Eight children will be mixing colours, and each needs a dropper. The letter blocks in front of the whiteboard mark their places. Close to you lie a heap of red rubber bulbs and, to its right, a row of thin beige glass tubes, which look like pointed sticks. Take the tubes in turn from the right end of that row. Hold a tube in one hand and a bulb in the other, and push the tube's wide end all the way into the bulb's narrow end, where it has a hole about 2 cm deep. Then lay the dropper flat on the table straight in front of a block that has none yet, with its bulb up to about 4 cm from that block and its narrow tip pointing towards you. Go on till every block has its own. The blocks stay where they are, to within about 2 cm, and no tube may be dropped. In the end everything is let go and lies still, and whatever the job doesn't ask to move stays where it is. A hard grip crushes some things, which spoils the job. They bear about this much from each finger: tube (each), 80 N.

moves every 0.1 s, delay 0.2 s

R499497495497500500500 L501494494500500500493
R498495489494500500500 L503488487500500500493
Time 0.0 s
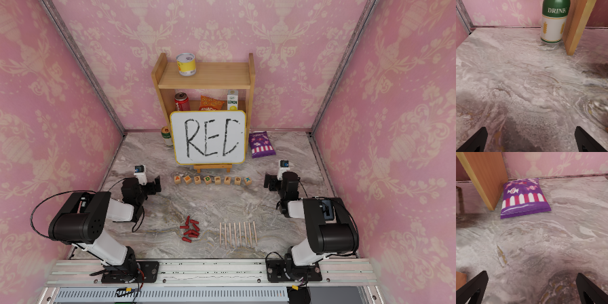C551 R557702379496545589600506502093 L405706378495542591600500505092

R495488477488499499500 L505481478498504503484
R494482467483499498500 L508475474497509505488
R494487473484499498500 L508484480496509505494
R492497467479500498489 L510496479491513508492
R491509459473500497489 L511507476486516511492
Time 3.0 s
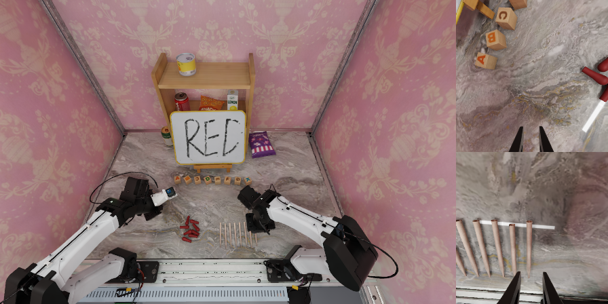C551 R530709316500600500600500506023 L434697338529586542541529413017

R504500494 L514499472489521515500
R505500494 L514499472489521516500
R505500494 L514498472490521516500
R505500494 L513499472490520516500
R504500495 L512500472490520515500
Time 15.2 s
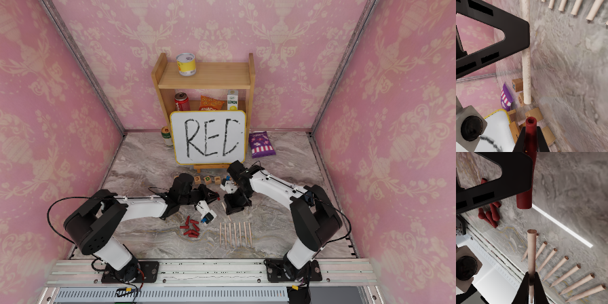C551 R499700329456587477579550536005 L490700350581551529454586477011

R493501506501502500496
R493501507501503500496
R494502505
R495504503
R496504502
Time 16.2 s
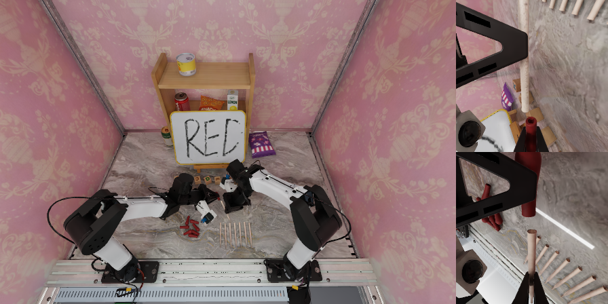C551 R498700330454586479579550535005 L490700350581551529454586478010

R500502502 L500502499
L499502499
hold
hold
hold
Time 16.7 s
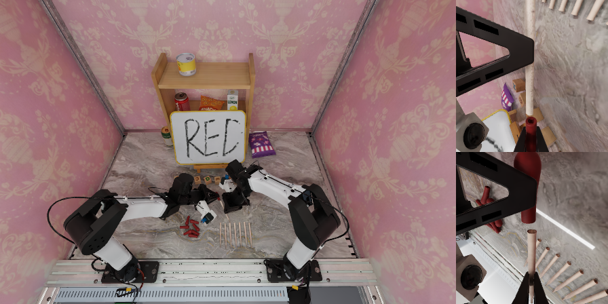C551 R497700331455587479579550535005 L490700349581551529454586478010

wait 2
R499501501502496500496
R499502502504493501496
R499502501503493501496
R499501500503495501496
R499500500502496501496
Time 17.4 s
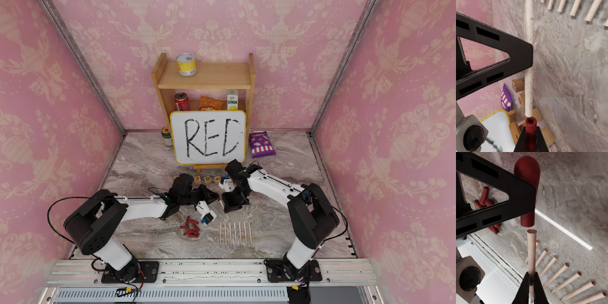C551 R497701332455587479578549538005 L489701349581551529454586478010

R499500500501497501496
hold
hold
hold
hold
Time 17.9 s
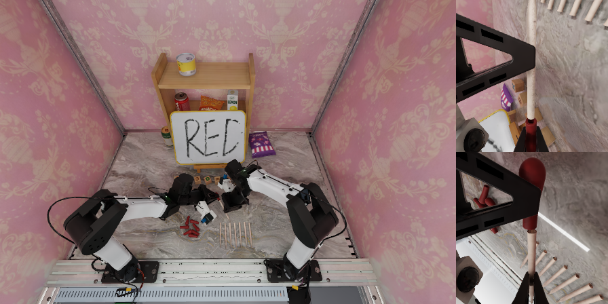C551 R497701332456587479577549540005 L489701349581551529454586478010

hold
R500499500501499501496
R499499501
R499499501
R498499502
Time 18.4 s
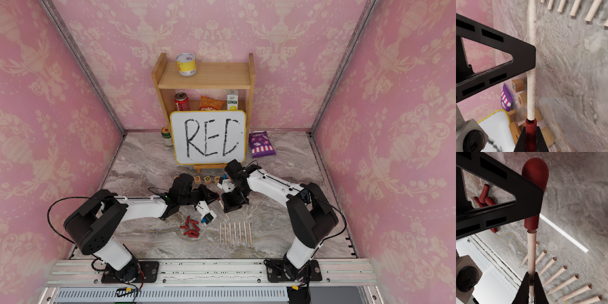C551 R497701332456587479576549542005 L489701349581551529454586478010

R498499503
R497499503
R497500503
R497500503
R497500504
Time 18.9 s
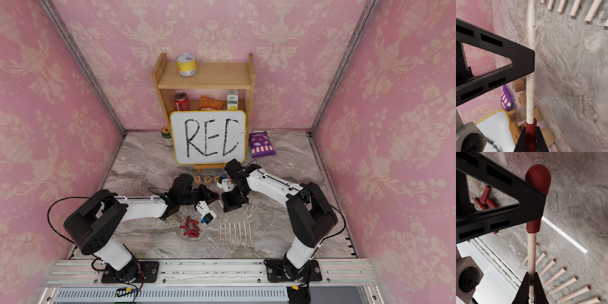C551 R496701332455587480576549543005 L489701349581551529454586478010

R497499504499501500496
R496499505
R497499504
R497499504
R497499503
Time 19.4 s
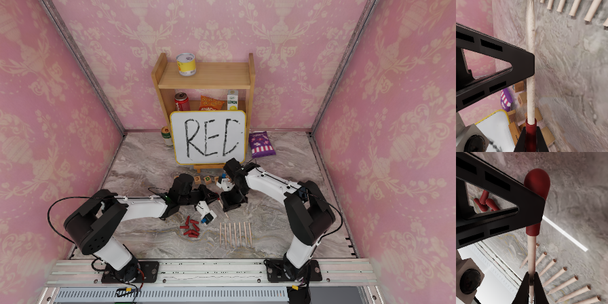C551 R496701333457587478577549542005 L489701349581551529454586478010

R498499503
R498499503
R498499503
R498499502
R498499502
R498499502
R498499502
R499499502
R499499501
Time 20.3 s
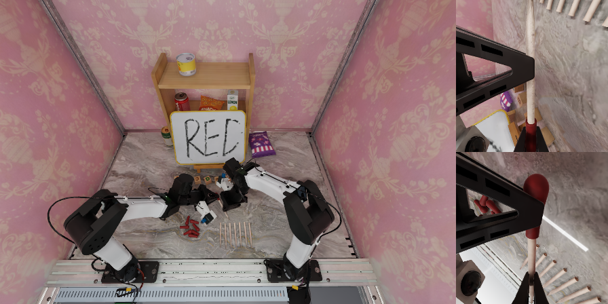C551 R496701333456587478577549541005 L489701349581551529454586478010

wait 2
R497499504499502500496
R496499507
R495498508499503500496
R495498508499503500496
R495498508499503500496 L502499499
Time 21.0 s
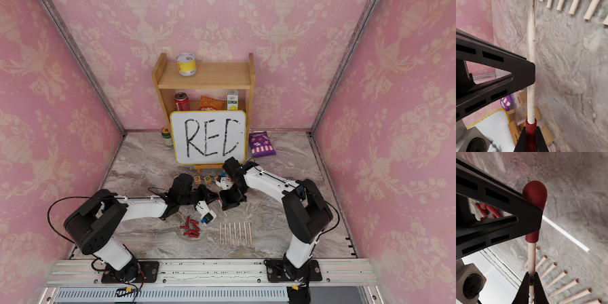C551 R495701335456587478578549539005 L489701350580551530454586477010

R494498509499503500496 L502499499
R495499508 L502499498
R496499506 L502499498
R497499505 L502498498
R497499504 L502498498
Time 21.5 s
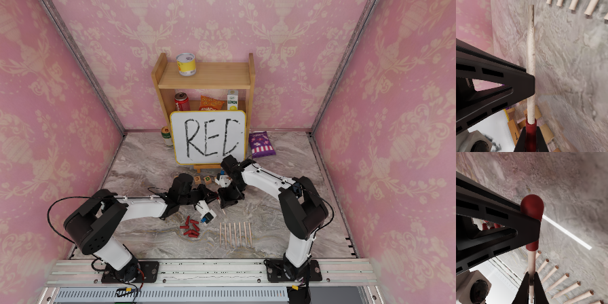C551 R493701337457587478580549536005 L489701350580552531454586477010

R498499503 L502498498
R498499503 L502499498
R498499502 L502499498
R498499502 L502499498
R499499501 L502499499
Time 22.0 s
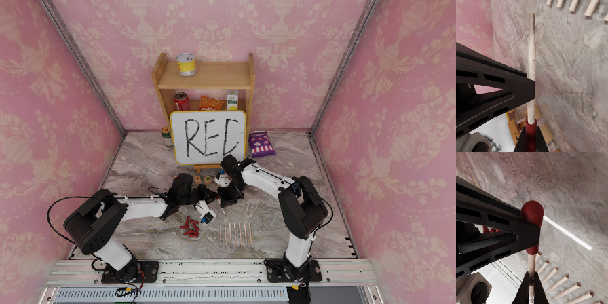C551 R493701337456587478580549536005 L489701350580551530454586477010

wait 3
L501499500500500500514
L501499500500500500513
L501499500500500500511
R504502496498500498496 L497500505
R507504492496500497496 L494500507500497501500
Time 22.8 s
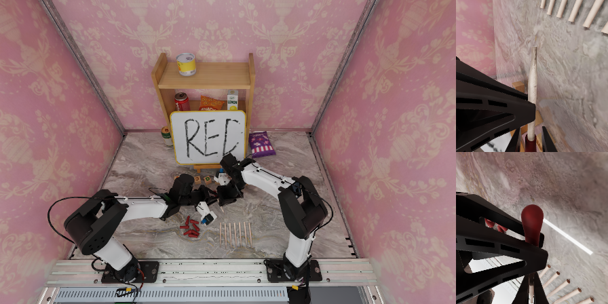C551 R491700340453586481578550538005 L491700348582551527454586478022

R506504492496500497496 L495500507500497501500
R506504493497500497496 L489496503500497501500
R505504494497500497496 L482493500
R505504495498500497496 L470489493498496505500
R504504496 L461487486495496509500
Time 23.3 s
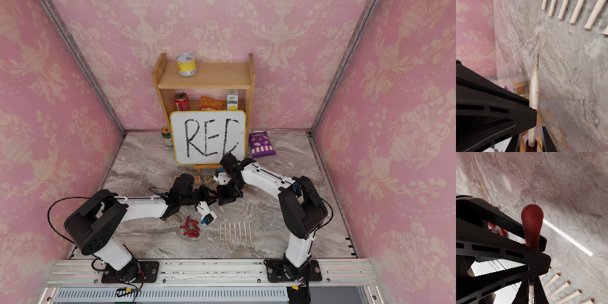C551 R491700339454586481578550537005 L489699349581551528454586478022

R504503497 L466494485495498510500
R503503498 L463503482491496515500
R503503499 L460512479487495521500
R493504502500503499496 L454511477485493524500
R484504505500505499496 L450508477486492526500
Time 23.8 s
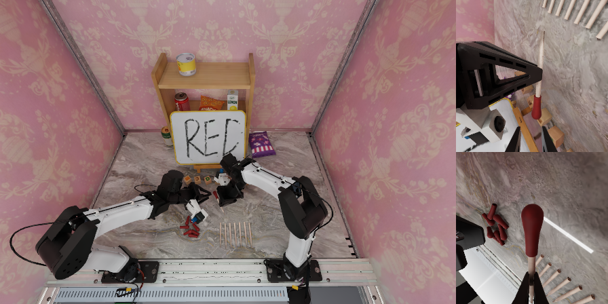C551 R492700338455587479579550536005 L479693345575559529448580470022

R470505510501509499496 L451512478486492525500
R457504513502511499496 L454517477486493524500
R448500519504514501496 L456518478487494523500
R459495519505512502496 L466514483491496518500
R460496520504513502496 L468510485492496516500
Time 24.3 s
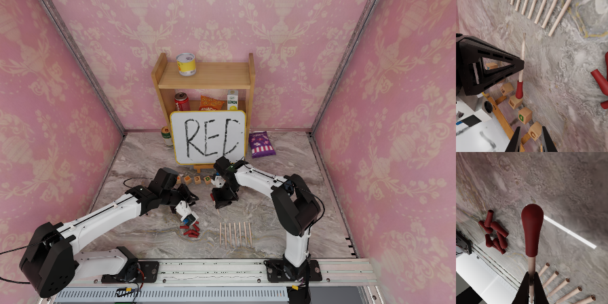C551 R484704338457588480583547529005 L465692339557578525435561455022

R458497520504514502496 L468507485492496516500
R450498520504515501496 L465505485492495517500
R457498516504513502496 L470504487494497515500
R457497517504513502496 L469505485493497515500
R456497520504515502496 L467505484492496516500
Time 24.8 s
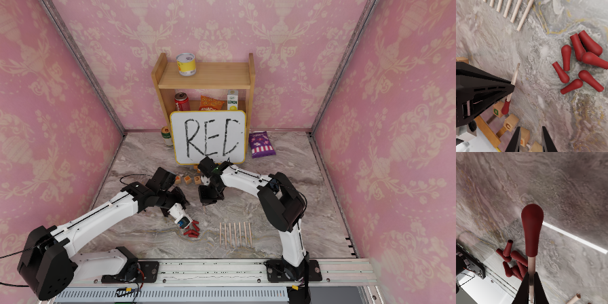C551 R469706342456589488587545519005 L457693335543588520429546446022

R449498522504516502496 L464504483491496517500
R457498517504513502496 L469503485493497515500
R459503515504512502496 L468504484493497515500
R461507517503512501496 L467505483492497516500
R458509519504512501496 L466504483492496516500
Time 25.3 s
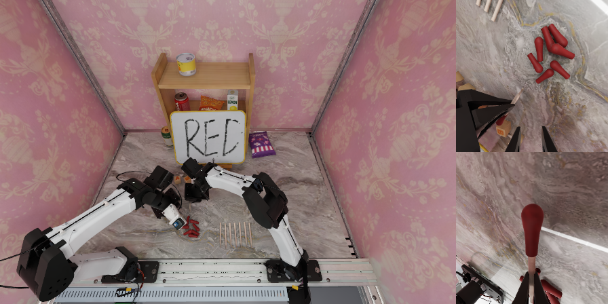C551 R456708346456590495589544508005 L449694331530594514427532440022

R462508516504511502496 L469502484492497515500
R469508512503508502496 L469503484492497515500
R474506511503505503496 L469503483491497515500
R477505512503504503496 L470504484491496514500
R480505510503503503496 L473504485492497513500
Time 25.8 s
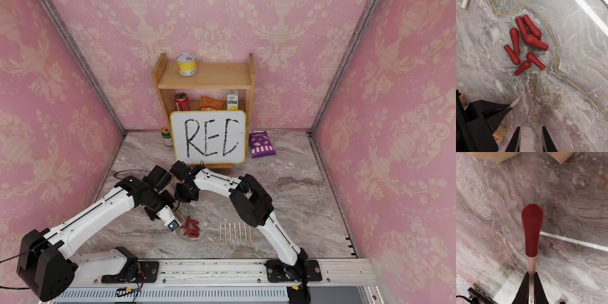C551 R445714350457590500590543500005 L441693328517598509426519435022

R481503508504502503496 L476504486492497512500
R482501507504501503496 L479504487493498511500
R482500507504501503496 L480503488493498510500
R482500507504501503496 L480503488494498510500
R483501507503501503496 L480503488494498510500
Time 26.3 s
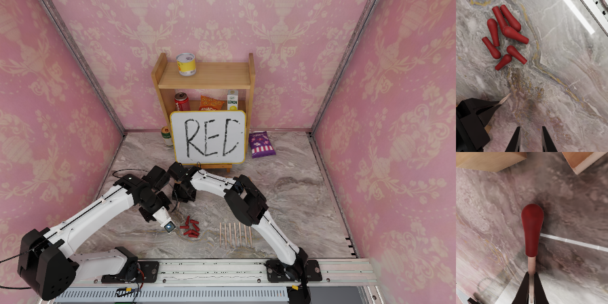C551 R442717352458591500591542499005 L436693326508600504427509432022

R485501505503501503496 L482503488494498510500
R487500505503501502496 L484503490494498508500
R489500504503501502496 L486502491495499507500
R489500504503501502496 L488502492496499506500
R490500503503501502496 L489502492496500505500
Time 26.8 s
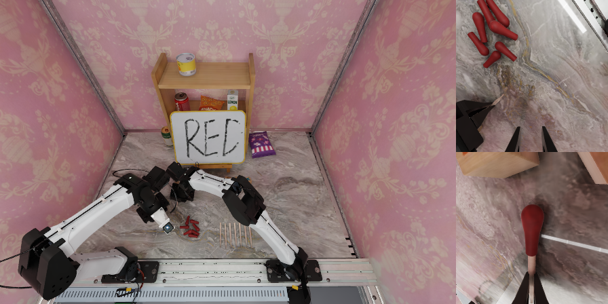C551 R440718353457590501590543499005 L433694325504600502428505431022

R490500503503501502496 L490502492496500505500
R491500503502501502496 L490502492496500505500
R493499502 L491502493496500505500
R497500502 L494502495497500503500
L496501497
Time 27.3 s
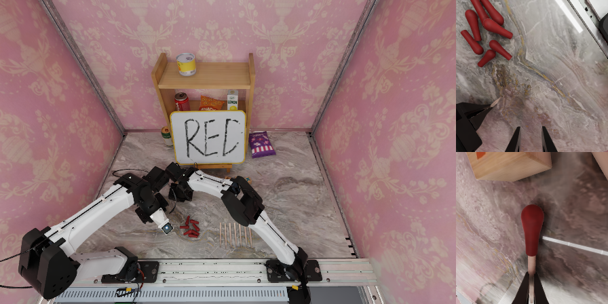C551 R438718353456590503590544499005 L432694323501600500428501431022

hold
hold
hold
hold
R501500500500500500514
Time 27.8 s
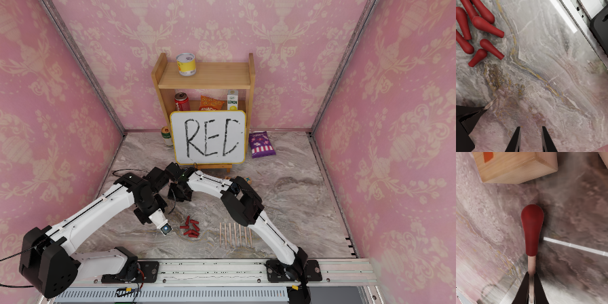C551 R437718354455589503589545499005 L431694323499600498429498430022

R501500500500500500511
R501500500500500500509
R504502498
R504502499
R504502499
R507498498
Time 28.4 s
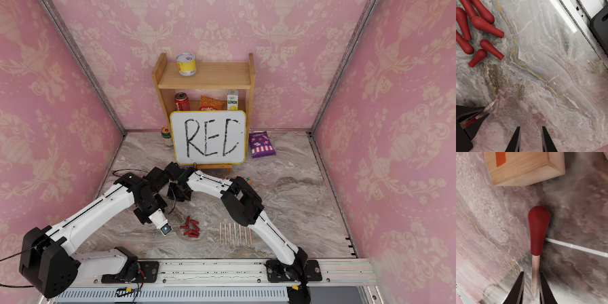C551 R436717354454589504589546499016 L431694323499600498428498430022

R509493498
R517483496
R524473495
R535471489
R539470487
R539469488503499504500
R533469491504499504500
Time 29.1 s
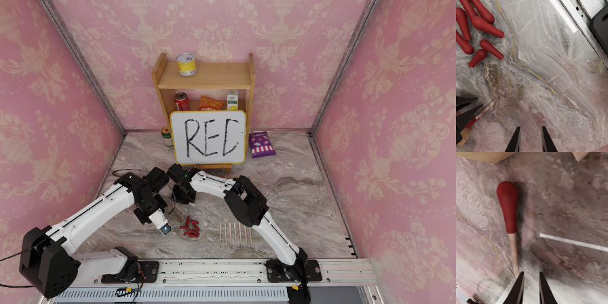C551 R447717348461592500592539497016 L431694323499600498428498430022

R530472492505498502500
R530476490505498500500
R534480489504498497500
R537482487504498496500
R538482487503498495500
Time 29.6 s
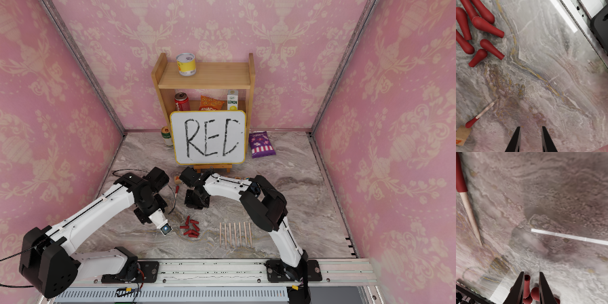C551 R463713341466594499594534498016 L431694323499600499428499430022

R541484486503498495505
R541484486502498494505
R543486485502498494500
R542487485502498493500 L506502500
R544488483502498493500 L511504499
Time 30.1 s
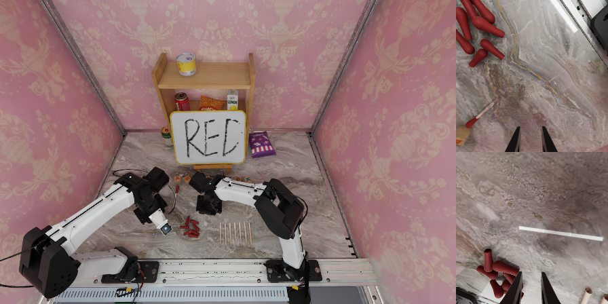C551 R480712333476597499597524500020 L431694323499600499428499430022

R543489483502498493500 L515506499
R544490483501499493500 L526511499500499501495
R544490483501499492500 L535516499499498501495
R544491483501499492500 L541518499
R545494482501498492500 L543518502501496500500
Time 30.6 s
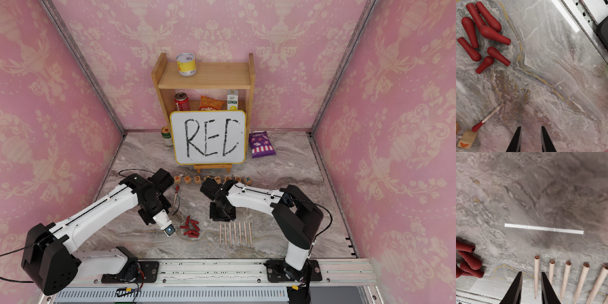C551 R494711326487599499599513501020 L437696322499600499426498433018

R545498482501498492500 L544517503502495499500
R545500482501498491500 L547516505503495498500
R531499489501499494500 L535511506502495498500
R528501491501499496500 L531513505502495498500
R525502492 L527514504502496498500
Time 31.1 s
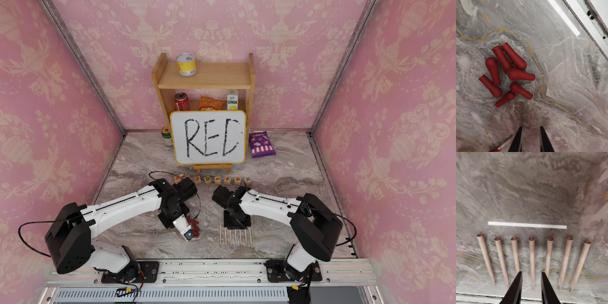C551 R510712318499600498600501503020 L452704321497600498426496433018

R526504491501500499500 L527516502502497499500
R520502493 L526515502
R514501496502499501500 L523512503502498499500
R510500498 L519509504502498498500
R508499499502499502500 L515508503
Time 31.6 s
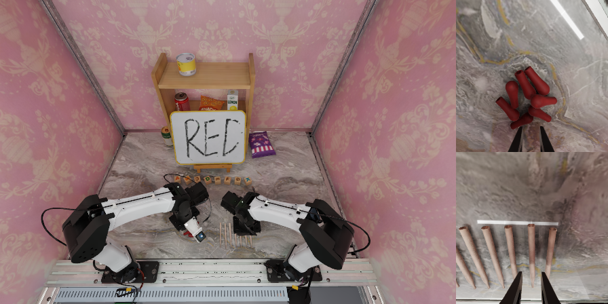C551 R519715314503600497600497503020 L460710321498600498427497432018

R507499500502499502500 L513508502
R507499500502500502500 L512509501
R507499499502500502500 L511510500
R507499499502500503500 L511510500
R506498500502500503500 L509509499
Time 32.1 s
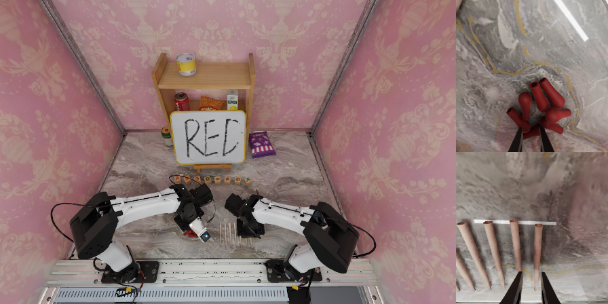C551 R522716312504600497600496503020 L463712322499600499427499431018

R503497501502500503500 L507506499
R500496502502499503500 L505504499
R499496502502499502500 L504504498
R500496502502499502500 L503504498
R500496501 L503504498
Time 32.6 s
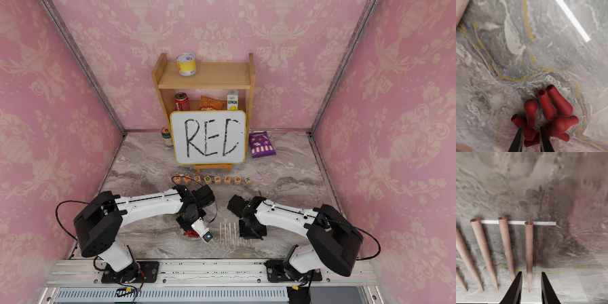C551 R524716312503600497600497503020 L464713323500600500428500431018

R500497501 L502503498
L502502499
hold
hold
hold
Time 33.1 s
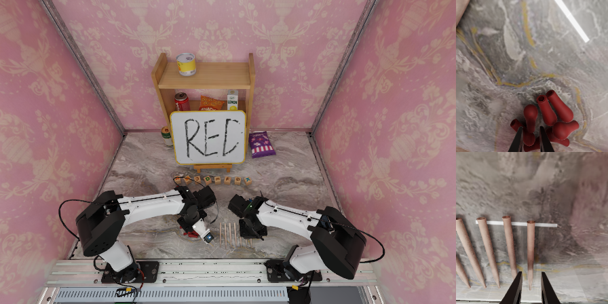C551 R524715312502600499600499504020 L465715322499600499428499431018

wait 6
R500504500 L499507501
R501508500500501500500 L498513501500501501500
R501510500 L498515501
R500510501 L496514499
R498509501 L495514499
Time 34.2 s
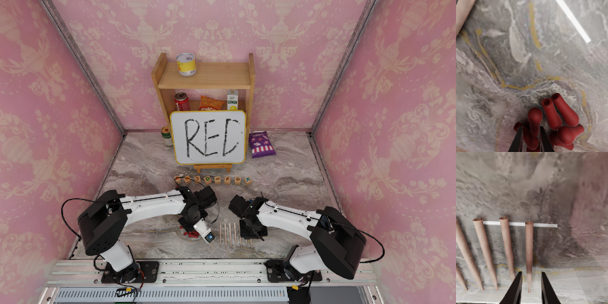C551 R524717312501600499600499503020 L466716322499600499428499430018

R498509501 L496514499
R499507501 L496512500
R499505500 L496512500
R500504500499501500495 L496512500500501501495
R500504500499501500495 L496511499500501501495
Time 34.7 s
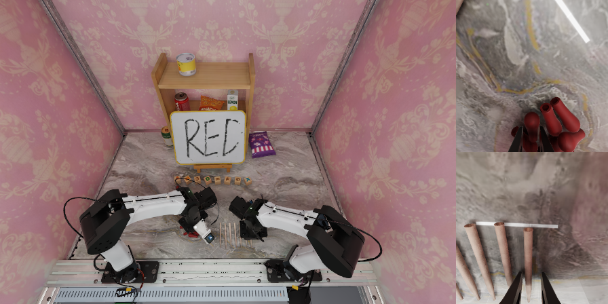C551 R524719312501600500600499503020 L466717322499600499428499430018

R500504500499501499494 L495511499499501501494
R501503499499500499494 L495511499499501502495
R501503499499500499495 L495511499499501502495
R501503499499500499495 L495510498500501502495
R502503498499500499495 L495510499500501502507
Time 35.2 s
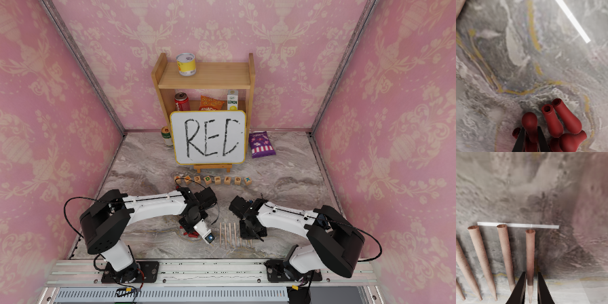C551 R524719313500600500600500503010 L466717322500600499428499431012

R502503498499500499495 L495510499
R502503498499500499495 L495510499
R502503498 L495510499
R502503498 L495510499
R502502498499500499507 L495509499
R502500498 L495507499
R502499498 L495499499
R502499498 L495492499
R502497498 L495486499500494499500
R502494498 L496481500500487496500
R502491498 L497478500501480493500
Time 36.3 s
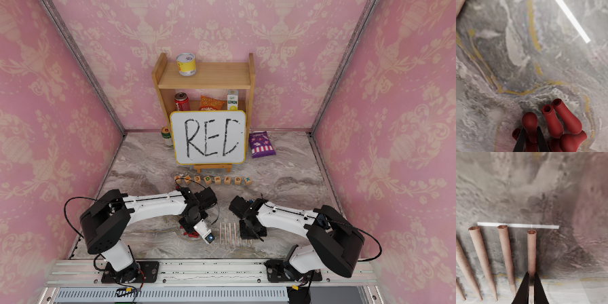C551 R524719313500600500600500503005 L466717322499600499428499430011

R502487498 L499476501501475491500
R501482498 L498479501499473490500
R499477500 L498483500498471490500
R495474503500499503500 L499484500497471489500
R494475503500498505500 L501483502497471488500
